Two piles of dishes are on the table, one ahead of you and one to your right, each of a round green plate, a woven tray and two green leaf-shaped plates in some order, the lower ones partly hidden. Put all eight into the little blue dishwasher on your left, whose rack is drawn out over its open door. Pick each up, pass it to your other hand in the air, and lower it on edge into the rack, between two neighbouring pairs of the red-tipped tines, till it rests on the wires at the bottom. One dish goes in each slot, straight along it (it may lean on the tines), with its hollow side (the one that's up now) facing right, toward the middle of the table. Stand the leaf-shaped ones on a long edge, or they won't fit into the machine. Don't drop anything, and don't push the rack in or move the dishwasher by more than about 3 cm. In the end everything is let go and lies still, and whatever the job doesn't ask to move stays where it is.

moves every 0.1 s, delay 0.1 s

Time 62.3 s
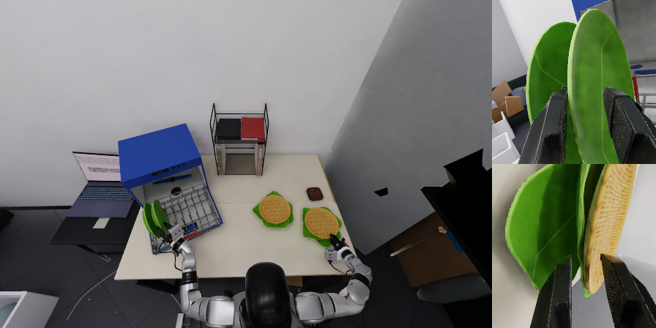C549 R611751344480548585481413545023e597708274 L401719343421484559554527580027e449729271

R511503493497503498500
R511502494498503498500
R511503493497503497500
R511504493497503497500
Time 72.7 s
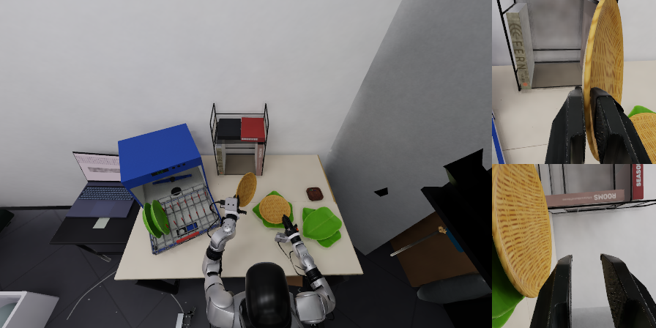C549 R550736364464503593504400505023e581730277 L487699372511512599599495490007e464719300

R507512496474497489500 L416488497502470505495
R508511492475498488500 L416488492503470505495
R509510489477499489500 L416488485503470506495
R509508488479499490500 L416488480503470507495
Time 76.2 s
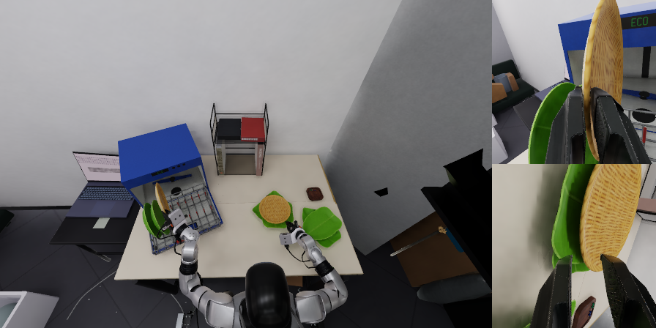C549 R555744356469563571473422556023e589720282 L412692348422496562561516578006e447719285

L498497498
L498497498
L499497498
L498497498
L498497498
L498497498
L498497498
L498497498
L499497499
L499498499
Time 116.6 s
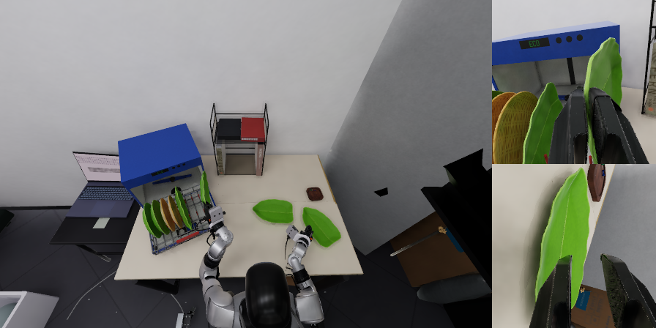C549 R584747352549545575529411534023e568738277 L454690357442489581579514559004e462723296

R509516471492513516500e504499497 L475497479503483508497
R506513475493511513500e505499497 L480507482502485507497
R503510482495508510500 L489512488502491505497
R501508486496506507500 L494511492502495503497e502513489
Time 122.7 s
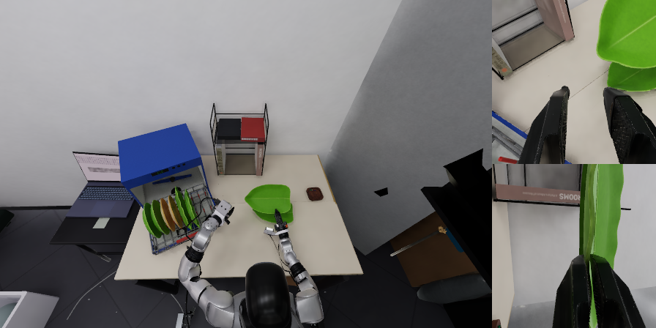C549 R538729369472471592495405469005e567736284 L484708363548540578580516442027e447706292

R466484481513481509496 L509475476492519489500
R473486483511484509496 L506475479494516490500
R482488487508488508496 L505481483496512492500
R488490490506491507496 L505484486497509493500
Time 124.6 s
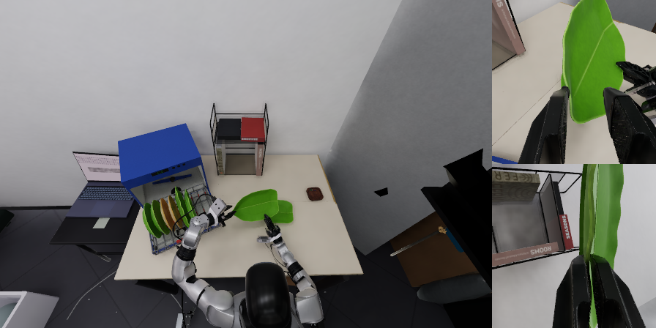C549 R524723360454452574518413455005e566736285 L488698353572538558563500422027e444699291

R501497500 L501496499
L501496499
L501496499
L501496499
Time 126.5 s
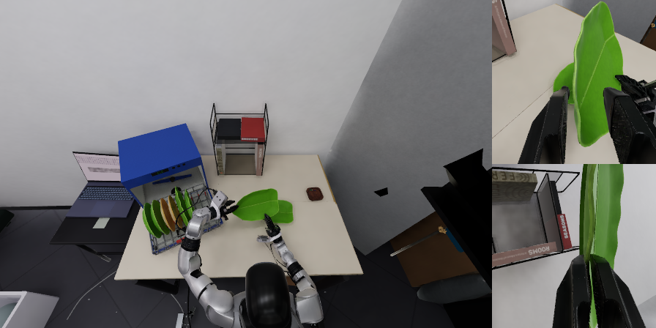C549 R524723360454451574519413454005e565736285 L491697360575538554562486423027e449696297

L513514514497499502500
L508509509500499502473
L503503505501499502473
L501501502501499502487
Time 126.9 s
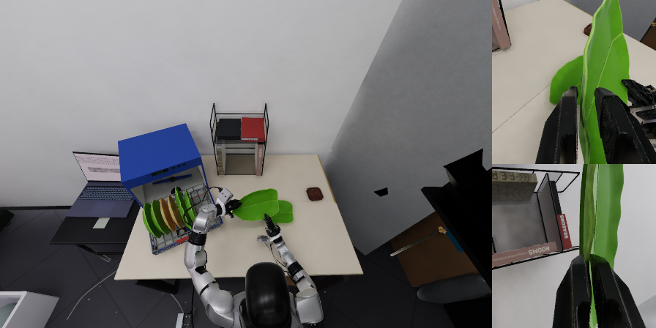C549 R524723360454451574519413454005e565736285 L495701364575540553563482424009e453696301

L502501501
L502501500
L502501500
R499500500500500499520 L502501500
R499500500500500499520 L502501501
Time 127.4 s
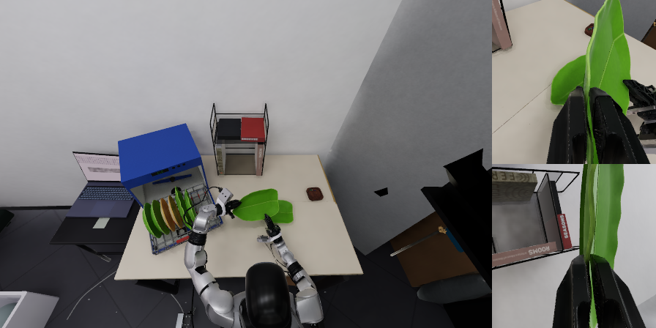C549 R525723360454451574519413454007e566736285 L495701364575540553563482425005e453697301

R501504495501500500513 L502500501
R504510490 L502500500
R507518485498501498500 L500503504502498503497
R507523483495502496500 L498507509503495505497
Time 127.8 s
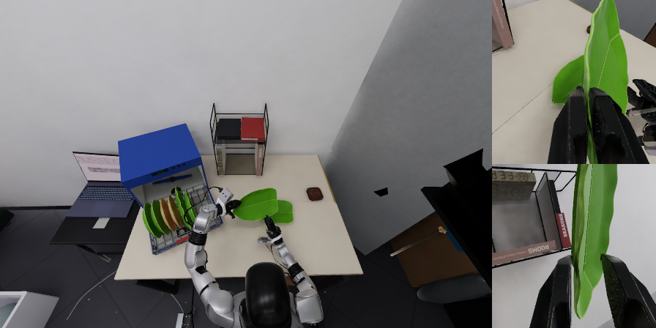C549 R526724358455450574520413454023e566736283 L495702365573541554564483425005e454697301

R506521497490506492500 L495513516506490509497
R505520512484509489500 L493516521507487511497
R508519522480512488500 L488516526511482514497
R512520524477514489500 L484514529513478516497
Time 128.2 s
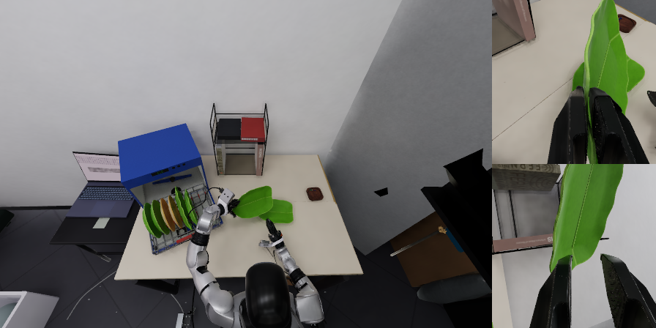C549 R528731358457465583508407465023e568737279 L492708370561546564575493434005e455700302

R516519522476515491500 L480509528516475516497
R518518519475515493500 L477502526517475515497
R520519513475515495500 L474495521518474514497
R521519509475514496500 L472489517520473513497
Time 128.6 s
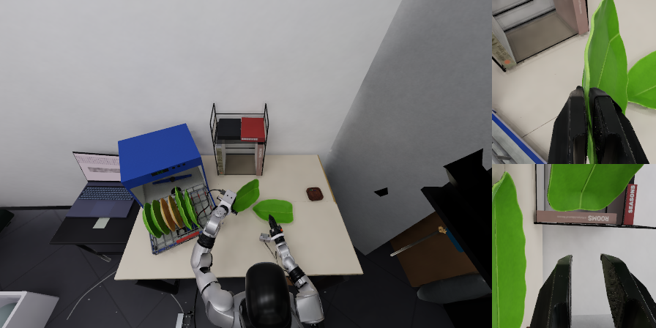C549 R533738366469496595493400494023e567737280 L485714379530545584589517459005e457706302

R521519503474514498500 L471483510520473511497
R520519498474513500500 L469480506521473510497
R518518492474513502500 L468475499521472509497
R516518489475512503500 L467475494521472509497
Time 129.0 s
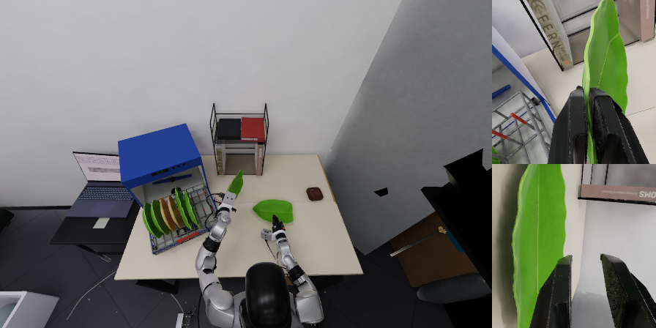C549 R539745367485528595492404527023e566737282 L475712382495529596593535494005e461712302

R512515487477510504500 L467472486520471507497
R509513486480508505500 L466473480520471506497
R506510486484506505500 L467473473519471505497
R504508487486505504500 L467474468519470505497
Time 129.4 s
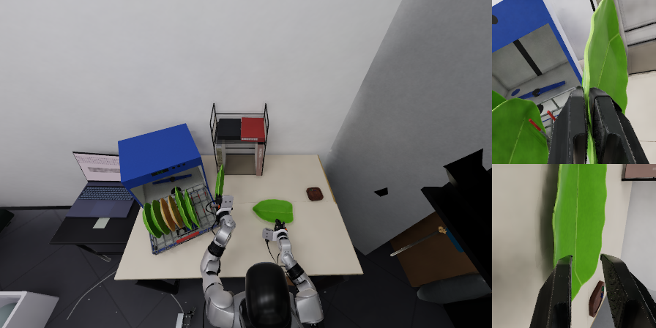C549 R543750362493552585500415552023e565736283 L464706377461508592585540533005e464719300

R503506490490504503500 L471477466517472504497
R502504492492503502500 L474481465516475503497
R502503495496502501500 L480484468513479502497
R501501498 L484486471511482502497
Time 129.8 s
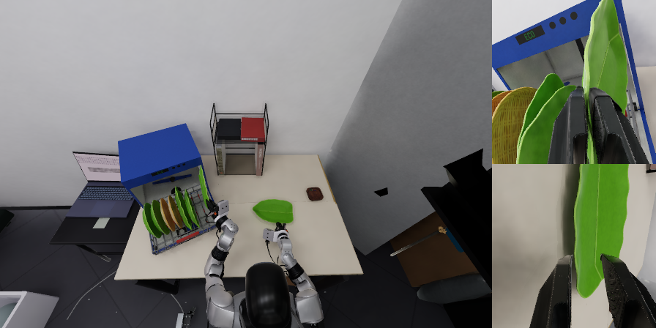C549 R544752359494562578505422562023e565736284 L454701366434491574568535565005e468723299

L490488478509487502497
L493491482507490502497
L498493490505495502497
L501494495503498502497
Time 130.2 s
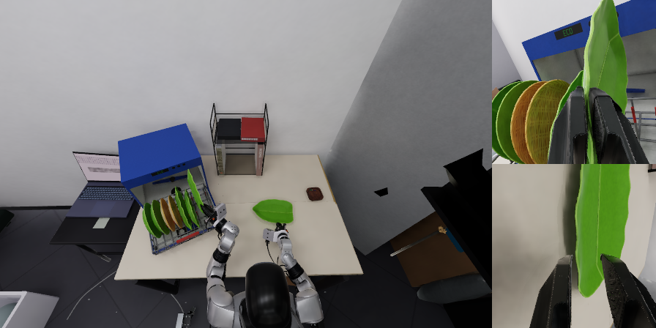C549 R544752359494562578506422563023e565736284 L450699359423485562556530577005e469725297

L503495497
L503495498
L503495498
L503496498
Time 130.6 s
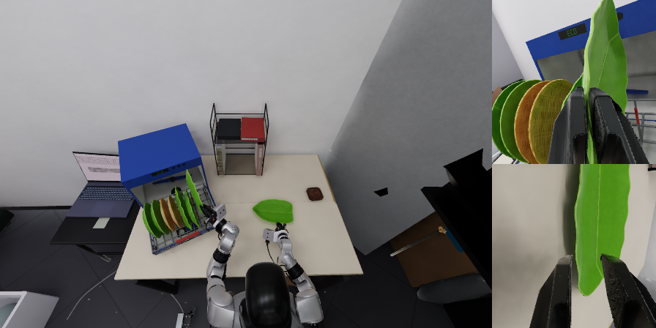C549 R544752359494562578506422562023e565736284 L450698358422485561556529578005e469725297

L503496498
L503496498
L503495499
L503496499
L503496499
L503497499
L504497499
L504497499
L503497500
L504497500
L503497500
L503497500
L504497500
L503497500
R500505505500500499500 L501503501499503503497
R500509509 L499510503496505505497
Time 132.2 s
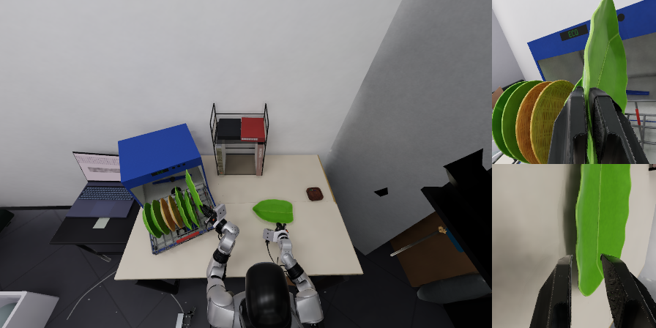C549 R544752359495562578506422563023e565736284 L450698358422484561555530578005e469726297

R500515515500499498500 L498517504495506505497
R499518518 L500520506494506503497
R500515515 L503523507495504500497
R501510511500500500500 L503524508495503498497
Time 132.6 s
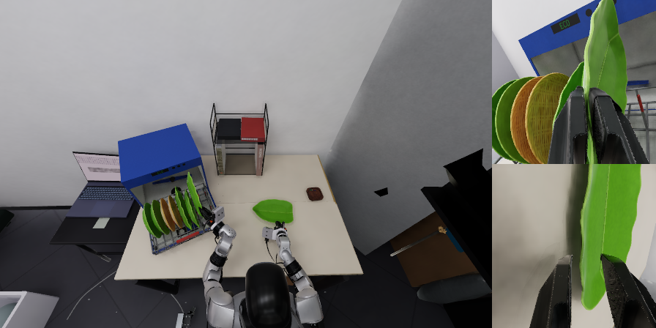C549 R544757363496563578504422563023e563736286 L448705359426486565557537573005e466728294

R501505508 L503526507495502496497
R500503508 L503526506495501495497
R499503508 L502527505495501495497
R499503508 L500527503496501494497
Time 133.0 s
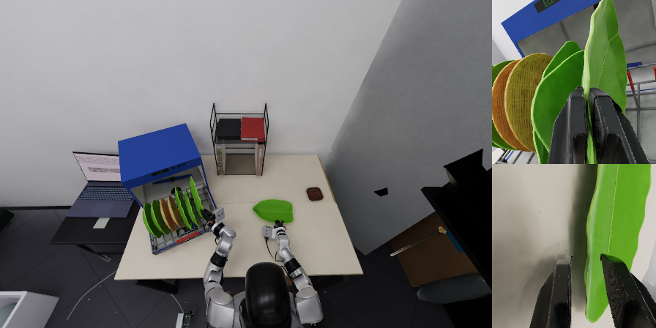C549 R544760366497563578503422563023e562735288 L448714361426495567560539570005e467729292

R499503508 L500523502497501495497
R500503507 L502519502498501495497
R499501505501500501477 L502509501499501498524
R499499504501500501476 L503505501499501499524
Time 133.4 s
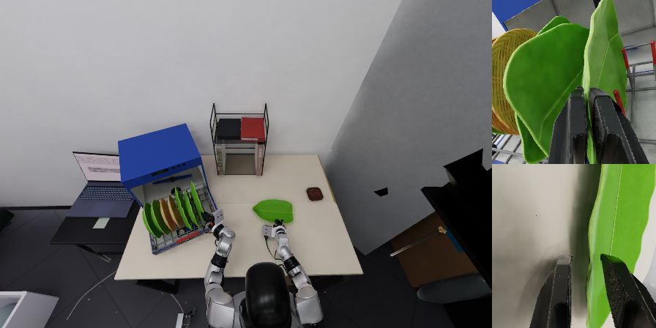C549 R544762368497563578503422563016e561734289 L447722361425501566562538569008e467731291

R499499502500500501490 L503503501499501500517
R499505498498500501494 L503503501
R499505498498500501494 L510499497
R499505498497500501494 L517495493499502499500
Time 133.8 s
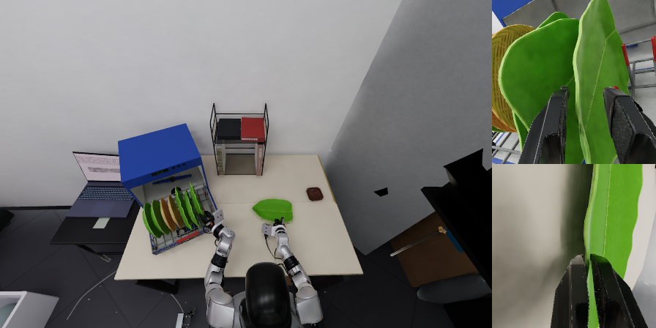C549 R544760370497560580503420560006e561734290 L447723361425502566562538569027e468731291

R500496498500500500494 L528489484
R500487498502500500494 L534486478
R498473500508498499494 L525496474495507494500
R497464503512497497495 L511507474491511487500
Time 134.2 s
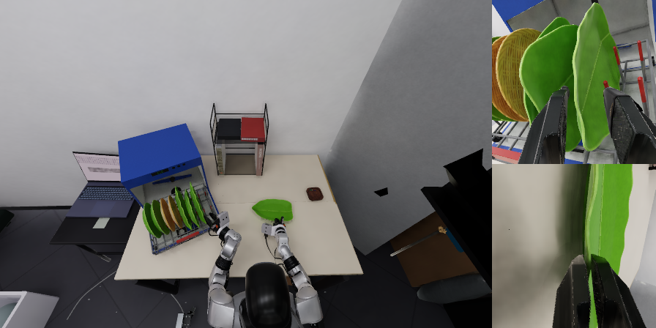C549 R544758369496559581503419559004e561734290 L455719356426504567563537568027e472733290

R492457510521493494500 L501515475490518483500
R487453515526490491500 L499516478491523481500
R481457514528486490496 L503512483493528485500
R476460511529484489496 L509507487495531488500
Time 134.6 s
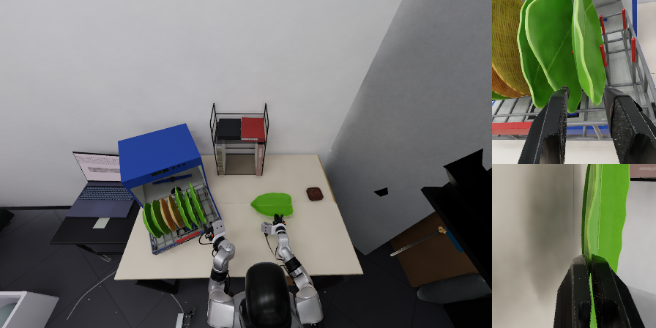C549 R541746372493541591494409540004e563734289 L454724347443526578581529551027e470736284

R470463506529481490496 L515504495496532490500
R467468501527480491496 L520503500496533489500
R465472495526479493496 L522498503497532488500
R463474490525478494496 L522495502498531487500
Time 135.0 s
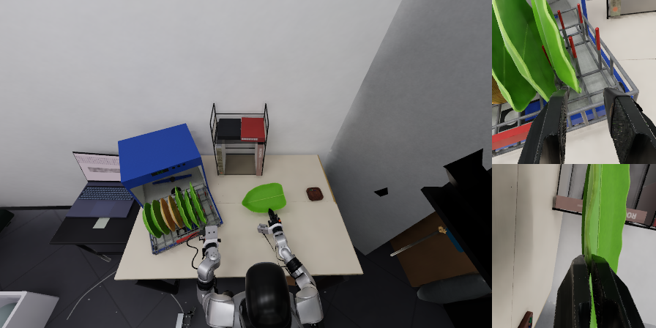C549 R531735373474511596479402505004e565734289 L457725345477534591597519517027e460734278

R463476484524477495496 L523488500499530487500e461476481
R462479479523476497496 L523484496500530488500e464473481
R463481473522474499496 L525476491501531488500
R465484468521474500496 L524471487502530488500
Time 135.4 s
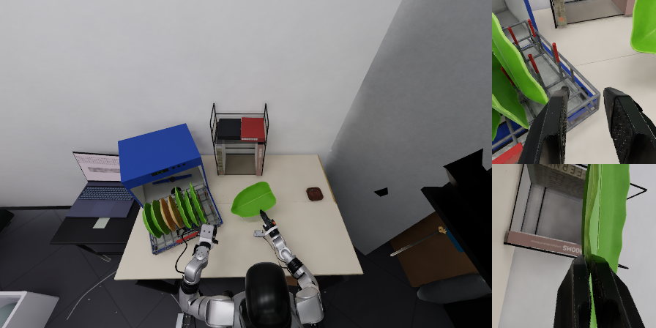C549 R518729367449487585478407472004e567733289 L463720345515536592598507482027e447726272

R471487467518475502496 L520469483503527491500
R475489467515477503496 L517471481503525493500
R483492471511480503496 L514475481502521495500
R487492474509483503496 L511479483502518496500
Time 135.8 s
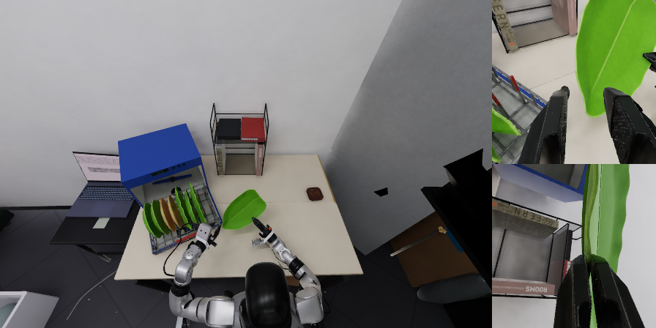C549 R508726355427471562491414450004e569732289 L470709340546529584588500452027e441719269

R492493481507488503496 L508485486501513497500
R495494486505491503496 L505489489501510498500
R499495493503495502496 L502495494500505499500
R501495498502498502496 L500499497
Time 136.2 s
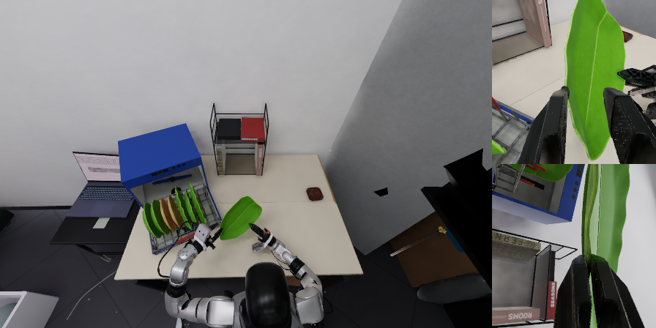C549 R505725348420466549501417444004e570732289 L474703336560525576579499438027e440716268

R502494501
R502494502 L498501500
R502494502 L498501500
R502494502 L498502500
R502494501 L499502500
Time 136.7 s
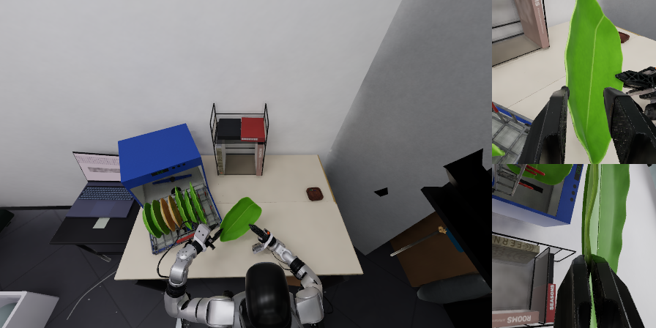C549 R505726347419466548502418443004e570732289 L474703335561525575578499437027e439715268

R502494501
R502494501 L499502500
R502494501 L499502499
R502493501 L499502499
R502493501 L499502499
R502494502 L499502499
R502494502 L499502500
R502495502
R502495502
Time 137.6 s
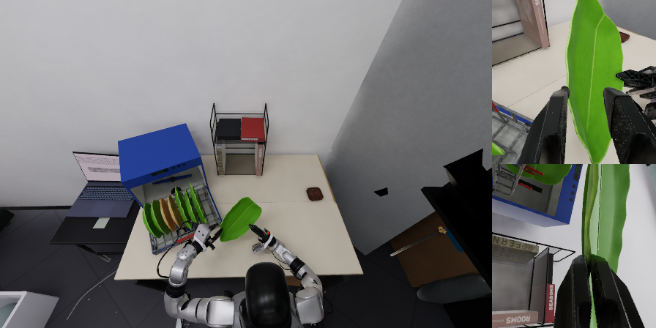C549 R505725347419465547502418443004e570732289 L474703335561525575578499438027e439715268

R502495502
R502495502 L500502505498501498500
R502495502 L501503510497502496500
R502495502 L502506517496503494500
R502496502 L502509521496503494500
R502496501 L506511523496501496500
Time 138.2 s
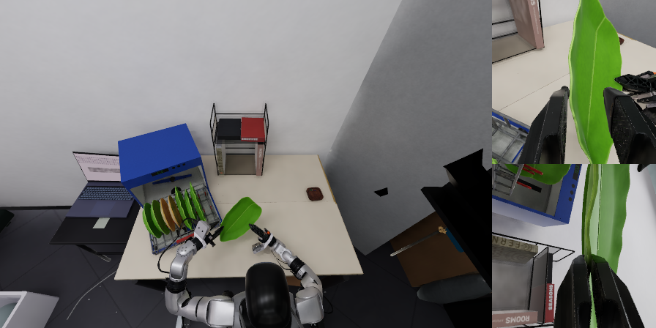C549 R505725348419465547502418443004e570732289 L474704339565524573576492435027e440715271

R501498501 L512512523497501498500
L514510518
L512508514
L507505508500499501473
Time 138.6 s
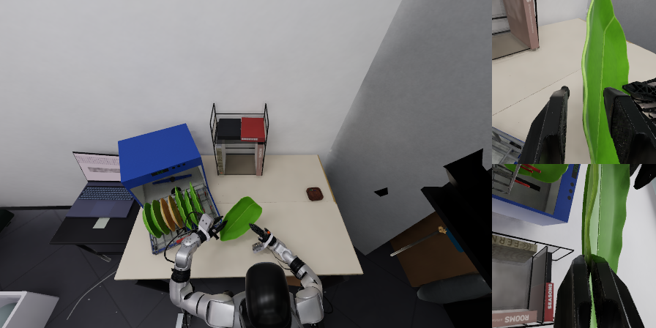C549 R505724348420464547503418443004e570732289 L478707346567524571574488434027e441715277

L503502504500499500473
L501501502501500500487
L500500502501499500495
L500500503501499500495
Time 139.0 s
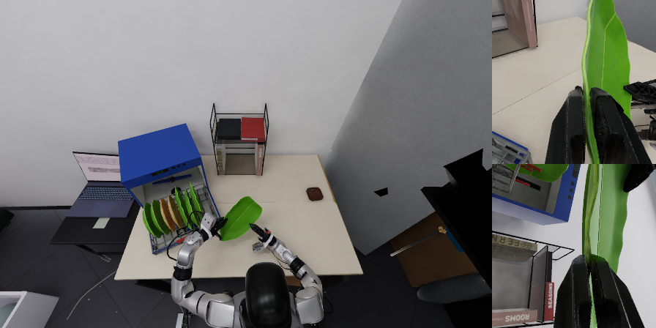C549 R506724348420464548503418443004e570732289 L479708347567524570574488434006e442716278

L500500502500499500495
R499499499500499500520 L500500502
R499499499500499500520 L500500502
R505504495500499500514 L500500502
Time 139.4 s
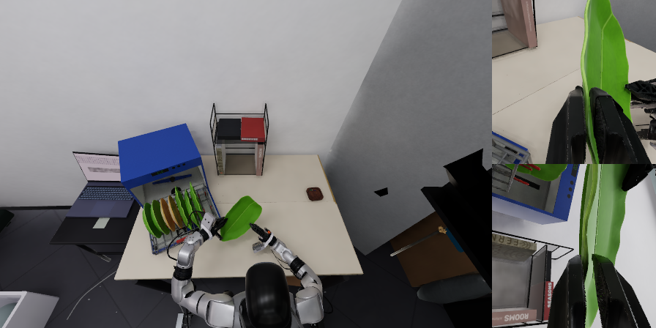C549 R506724348420464547503418442015e570732289 L480708347567524570574487434006e442716278

R512510492 L500498502
R522516486 L497496509502495500496
R527518482 L495494515502491500496
R527519481 L494492524501486499496
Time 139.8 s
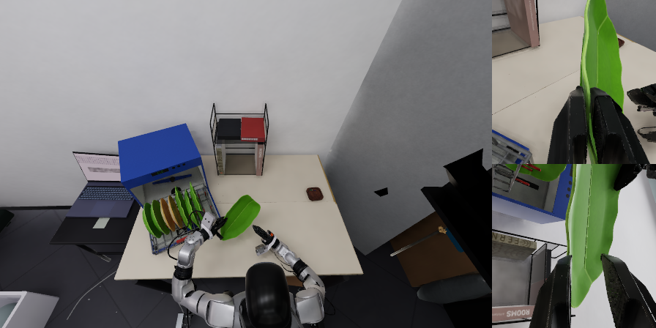C549 R511727345420463547504419442023e573732286 L479708349564524572576488436005e443716279

R525518482 L494492529501483499497
R519514486 L489493537499477500497
R515512489 L485494542498473501497
R508508494 L478498542496470503497
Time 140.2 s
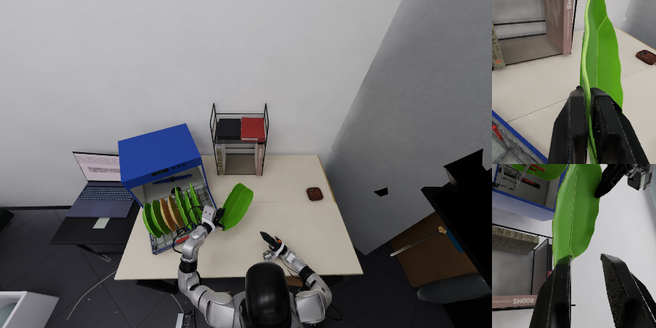C549 R519731340420462547505419442023e578731281 L475705360545524586589488457005e447716287

R504507497 L473503540494469505497
R502506499498501498500 L469505535492468508497
R501507499498501497500 L470505531492468510497
R501507499498501497500 L473503522492469513497
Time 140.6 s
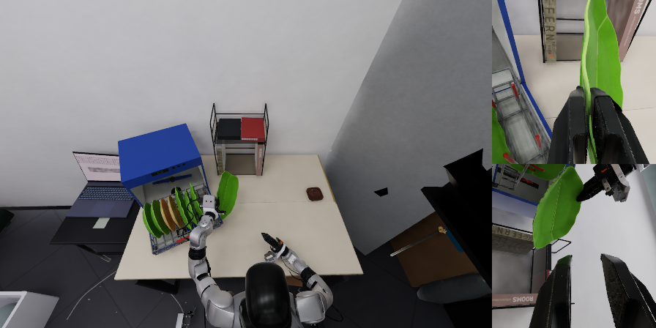C549 R520731339420461546506419442023e578731280 L466705373510532594599491493005e455713298

R502507500498501497500 L475500516492470515497
R502507500498501498500 L479492508492472518497
R502507500498501498500 L482486503493473520497
R502507500498501498500 L487478496494474523497
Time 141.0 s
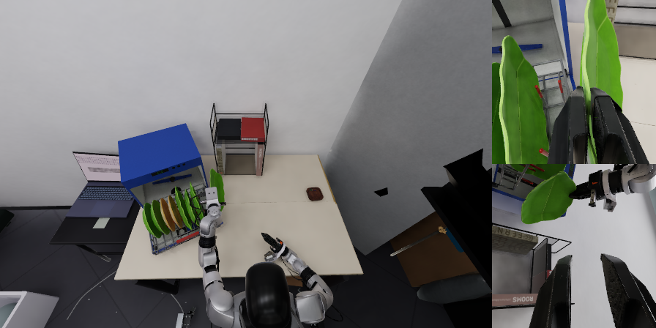C549 R520731339420461546505419441023e578731280 L458706378472541586596508527005e464707306

R502507500498501498500 L489473492495475525497
R502507500498501498500 L493467488497478524497
R501506500 L494464486499480524497
R501504500 L499465486501484521497
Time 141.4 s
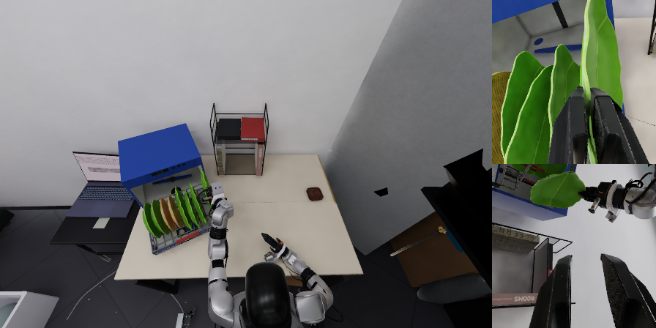C549 R521732338420462547505419442023e578731280 L454698376439537570579534550005e473700310

R501502500 L501466487502487519497
L502470490502491515497
L503473492503493512497
L504480495503496508497
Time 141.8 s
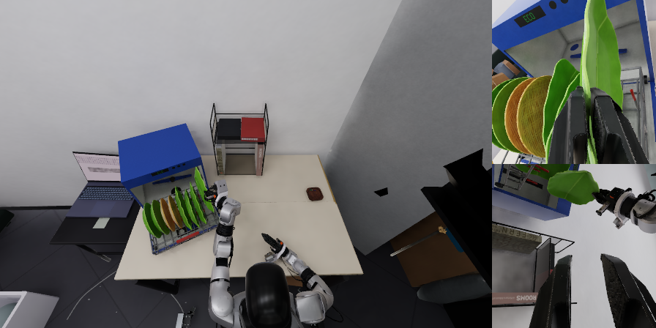C549 R521733339420463548504418443023e579731279 L454691372424527560564548560005e478696311

L505484497503499506497
L504486499503500504497
L505486499504500504497
L505486499504500504497
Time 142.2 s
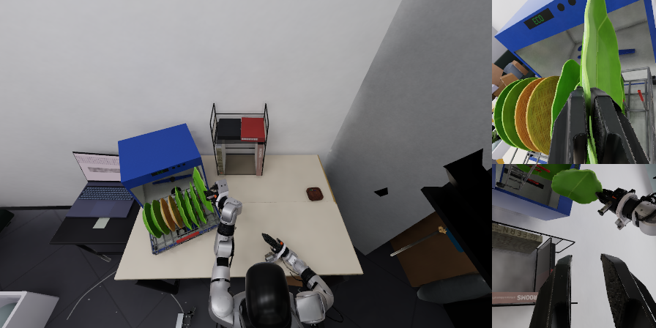C549 R521733339420464548503418443023e579731279 L454690371422525558561550561005e479695311

L504486499504500504497
L505486500504501503497
L504486500504501503497
L504487500503501503497
L504487499504500503497
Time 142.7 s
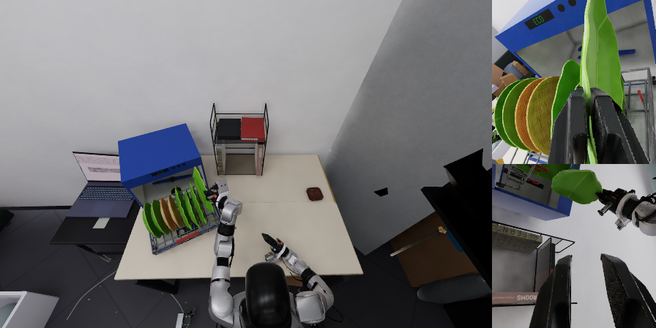C549 R521733339420464548503418443023e579731279 L454690371422525558561550561005e479695311

L504487499504500504497
L504486499504500504497
L505487500503500503497
L504487500503500503497
